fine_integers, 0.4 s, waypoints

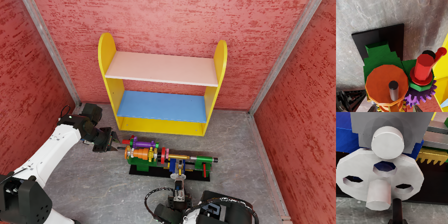R 227 -112 29, 93 -12 -34, -5 -98 20, 9. L 330 192 194, 19 -44 -88, 97 -7 24, 35. Camera -60 -33 882, 66 0 -75, 4 -100 3
22692,-11180,2866,24266,1041,16726,895,33043,19184,19356,19961,17589,-2090,3495

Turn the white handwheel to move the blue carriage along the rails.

22738,-8841,2296,24929,928,16762,0,33043,19172,19352,19949,17592,-2105,3508
